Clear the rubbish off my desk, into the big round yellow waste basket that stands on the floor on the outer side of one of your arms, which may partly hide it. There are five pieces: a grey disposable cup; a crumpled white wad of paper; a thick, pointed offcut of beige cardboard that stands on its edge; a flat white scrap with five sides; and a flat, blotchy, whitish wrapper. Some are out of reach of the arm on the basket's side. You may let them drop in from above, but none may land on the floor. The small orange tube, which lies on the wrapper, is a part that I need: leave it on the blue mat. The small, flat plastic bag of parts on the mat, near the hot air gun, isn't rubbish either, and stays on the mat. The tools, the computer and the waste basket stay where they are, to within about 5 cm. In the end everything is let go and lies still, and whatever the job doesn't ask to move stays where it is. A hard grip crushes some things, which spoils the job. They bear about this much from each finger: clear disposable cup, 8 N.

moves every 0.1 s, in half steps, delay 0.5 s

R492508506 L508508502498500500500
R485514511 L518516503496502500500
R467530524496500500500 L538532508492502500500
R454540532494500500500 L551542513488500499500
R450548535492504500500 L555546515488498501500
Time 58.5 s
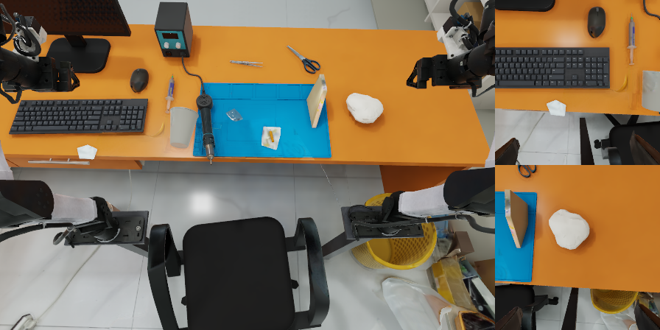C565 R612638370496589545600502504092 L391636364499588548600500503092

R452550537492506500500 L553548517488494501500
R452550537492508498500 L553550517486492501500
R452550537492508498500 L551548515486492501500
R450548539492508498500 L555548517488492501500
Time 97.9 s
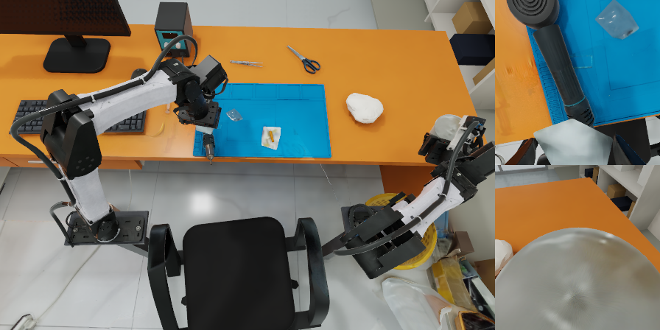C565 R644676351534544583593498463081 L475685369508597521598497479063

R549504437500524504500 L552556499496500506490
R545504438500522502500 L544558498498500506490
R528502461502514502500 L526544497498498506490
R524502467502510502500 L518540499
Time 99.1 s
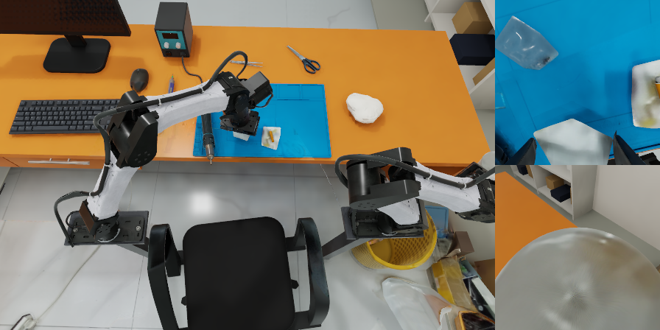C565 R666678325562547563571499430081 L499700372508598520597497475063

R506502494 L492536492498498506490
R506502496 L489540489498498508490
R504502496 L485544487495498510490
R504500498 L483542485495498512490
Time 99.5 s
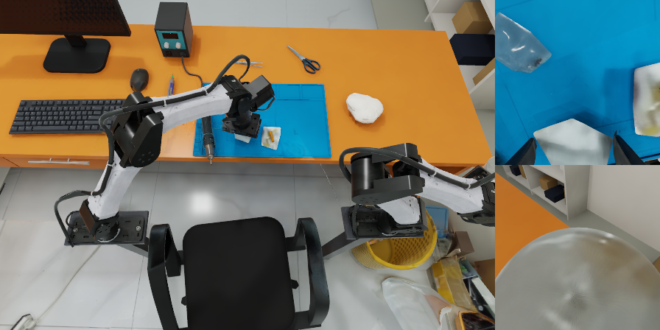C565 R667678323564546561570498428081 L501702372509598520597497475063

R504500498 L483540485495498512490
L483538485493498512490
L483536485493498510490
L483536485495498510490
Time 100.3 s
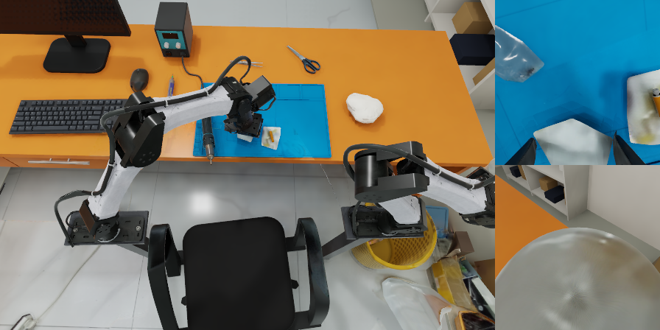C565 R668678322564546562569500428081 L502703373510597521597496474063

L496502498
hold
hold
hold
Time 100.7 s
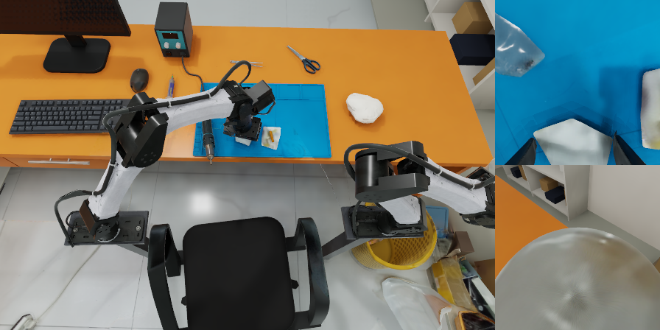C565 R668678322564546562569500428081 L500707371507598520597498475063

R500500500500502500511
R500500500500502500511
R500502500498500500505
hold
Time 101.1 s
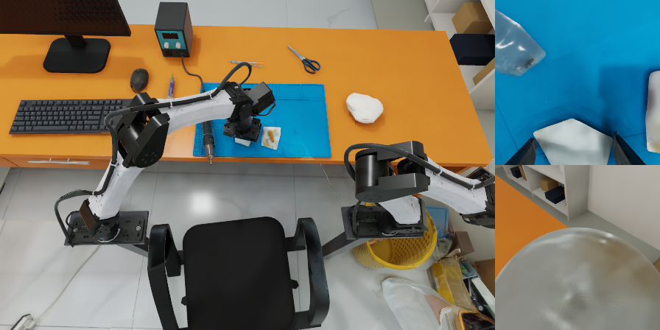C565 R668678322564546562569500428081 L500707371506598520597499476063

hold
hold
hold
hold
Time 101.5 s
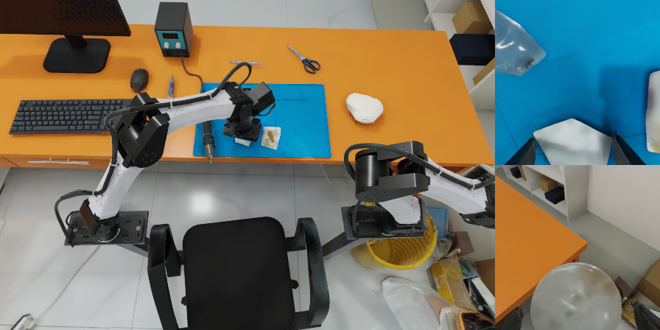C565 R668678322564546562569500428091 L500707371506598520597499476063

hold
hold
hold
hold
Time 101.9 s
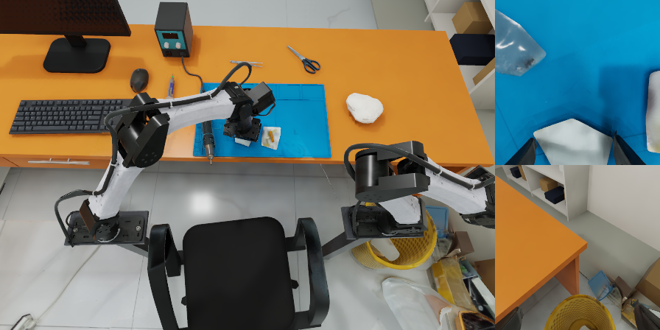C565 R668678322564546561569500428091 L500707371506598520597499476063

hold
R493500510500496502500 L500500500500500500521
R487500519498492504500 L500500500500500500521
R472500543496480508500 L500488500500500500518
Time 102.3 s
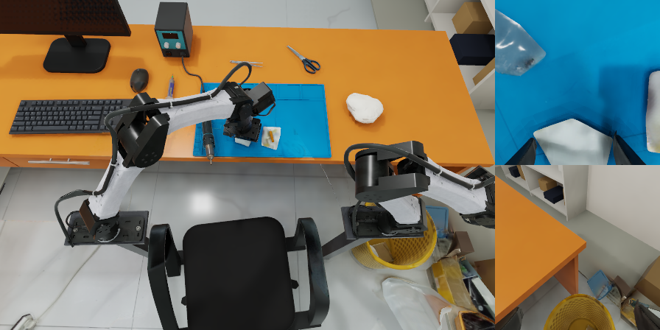C565 R668678322564546561569500428091 L500707371506598520597499476063

R463498560492472508500 L500476500
R456494568490468505500 L504448502
R454494568488468503500 L512418509504500494500
R459496560488470503500 L533408516513496487500
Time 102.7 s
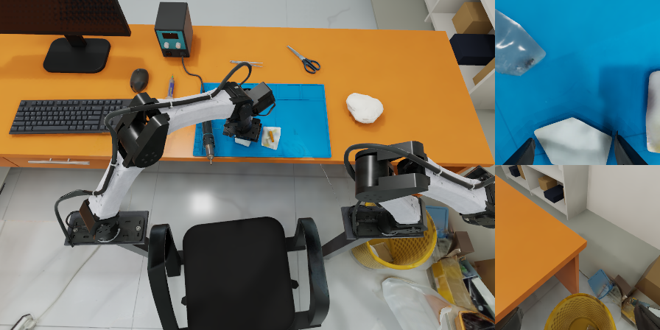C565 R667679323562548562570501429091 L500707371506598520597499476082

R463496552490474503500 L547412517521492485500
R459498552488474505500 L565434511531484486500
R453500558488470507500 L580452510539476484500
R451500561486470507500 L584472510545468488460
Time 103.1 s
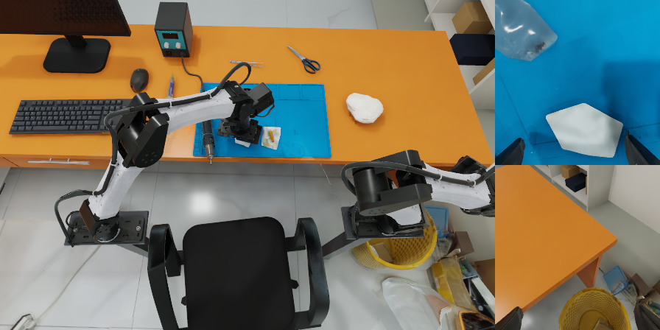C565 R659679334547554570582504442091 L497704369501599516597503476083

R449502561486470507500 L581490516547462490460
R449502559486472507500 L575500520546462492468
R449504559486472507500 L567500522544462492486
R447504559486472507500 L547496525536468494493
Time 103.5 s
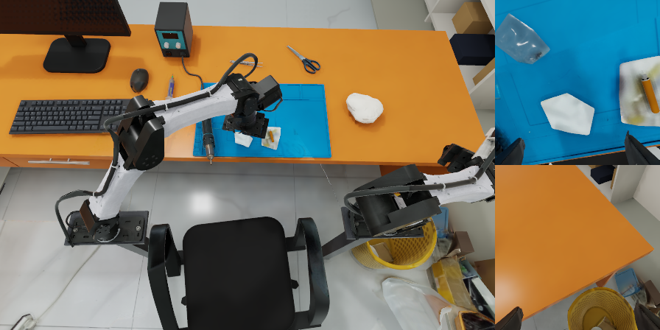C565 R651678344532560574591503459091 L506695369505596528598501479083

R447504557484472507500 L531496526528474493500
R447504557484472507500 L515490525520482493500
R447500559484472503500 L507484522515488491500
R445502559484472503500 L505482514510494493500
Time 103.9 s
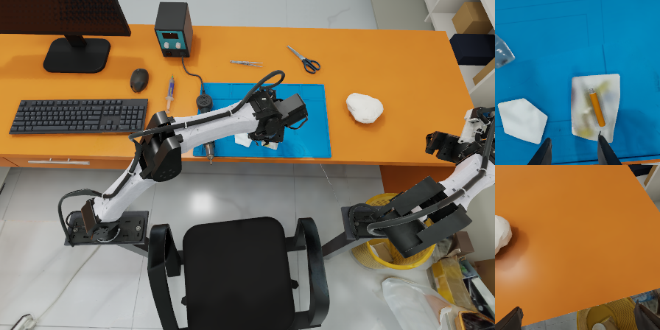C565 R641678355514566574598503479091 L520697368501588548600502493030

R445502559484472503500 L503484510506496494500
R445504557484472501500 L503480510506496494500
R443504559484470501500 L506478508506498494500
R443504559484468499500 L506480508504498494500
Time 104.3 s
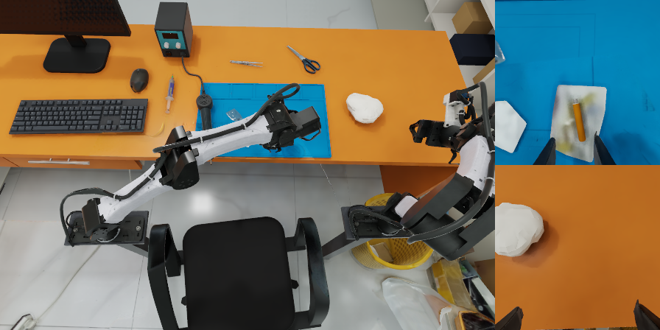C565 R631679366497573568600506499091 L523699369497583556600502502030

R443502559484468499500 L506482506504498494500
R443502559486466497500 L508482506502500494500
R443502559486464495500 L506486504
R443506559486464493500 L504488502
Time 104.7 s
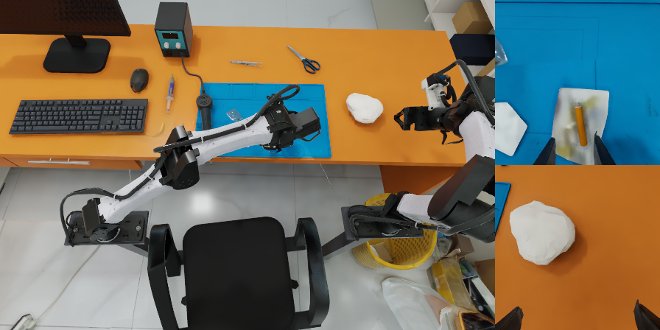C565 R621679376484579559598508517091 L523699370496582557600503504030

R441506561486462493500 L500496502
R441508559488462491500
R443510561488462491500
R443514559488462491500
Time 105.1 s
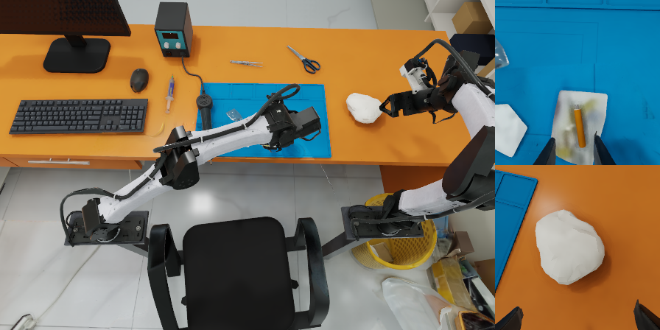C565 R611679386473584547593511534091 L523697370497581558600500504030

R447516555490462491500
R462516538492472494500
R468518530494476494500
R471518526494478494500
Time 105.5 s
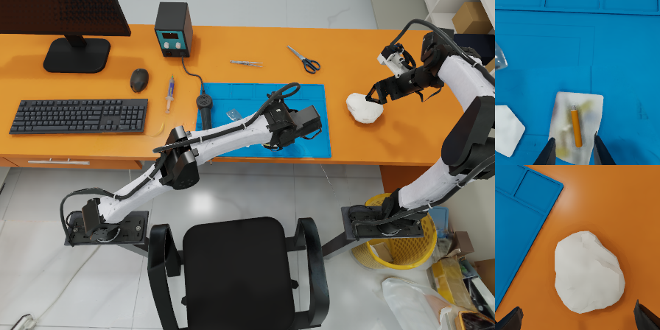C565 R601679396468589533585512551091 L524697370498581558600500504030

R471520526494480496500
R473522521494482496500
R481520515496486496500 L500496498
R483520509496488498500 L500496498
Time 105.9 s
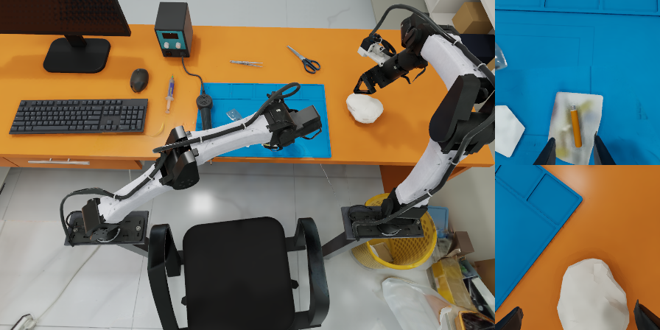C565 R595680404466591524577512563091 L524697370498581558600500504030

R486522505496490498500
R486526505496492498500
R486526505496492498500
R488522505496492500500
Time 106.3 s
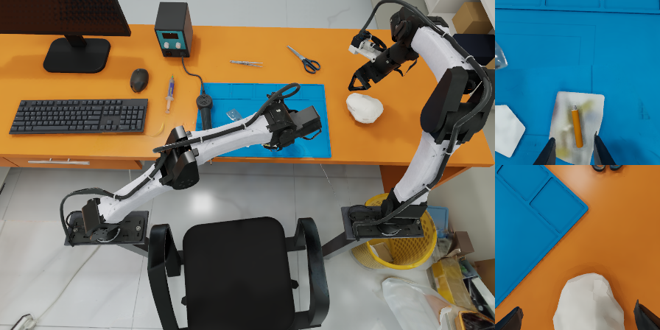C565 R591682408466592519571512569091 L523698370497581558600500504030

R490520505498494500500
R490518503498494500500
R490516499496494500500
R490516499
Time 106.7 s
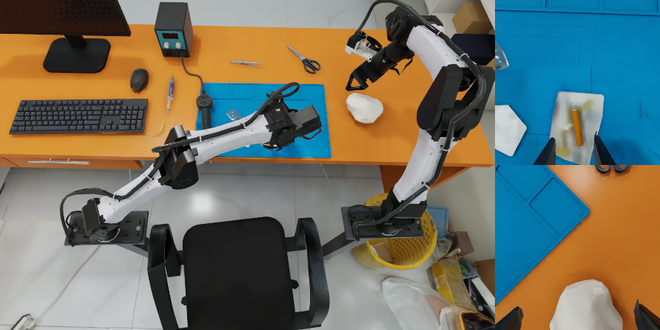C565 R590684409467593517569512571091 L523697370498581558600500504030

R492514500
R492514498
R492514498
R494512498
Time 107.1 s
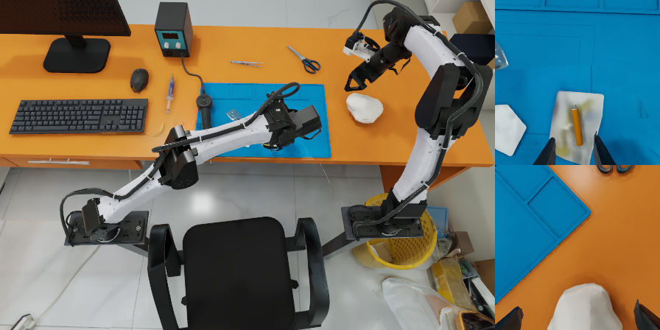C565 R589685410467593516569512572091 L523697370498581558600500504030

R496506498
hold
hold
hold
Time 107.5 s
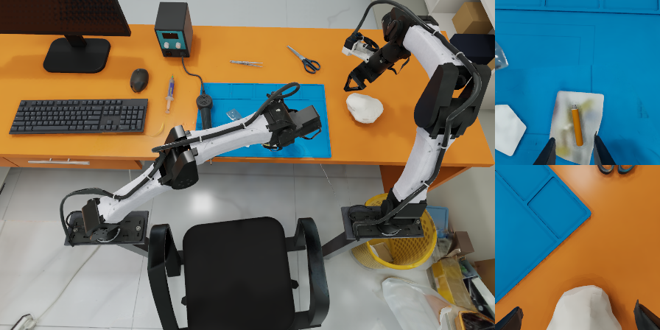C565 R589686410467593516568512573091 L523697370498581558600500504030

R500506500498502502500 L502508500504500500500
R500514500496502506500 L504516500508500498500
R500530500489502511500 L500530502510498501500
R502542500483504517500 L496538500510498501500
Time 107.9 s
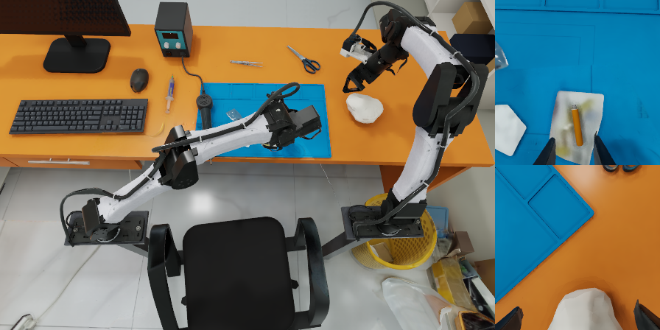C565 R589687410467593515567512573091 L523697370498581558600500504030

R500546500481504521500 L496538498508498502500
R506544502483506521500 L494534498506498504500
R512536503487508521500 L498520500506498502500
R512530499489506519500 L498518500506498502500
R516524493491506516500 L496514500
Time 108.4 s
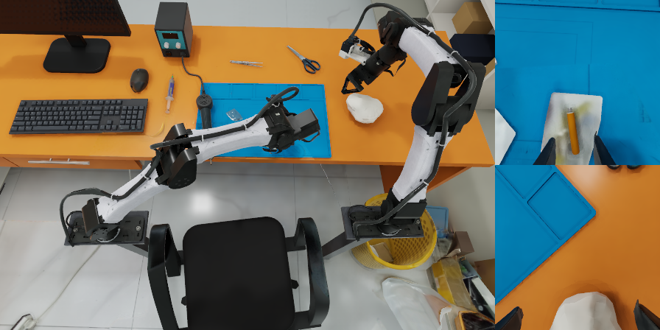C565 R587691410464593510566518573091 L525703371500580560600497504030

R519520489495504514500 L496512498
R519516485497504510500 L496512498
R519518477496504508500 L496512498
R517516475496504506500 L496512498
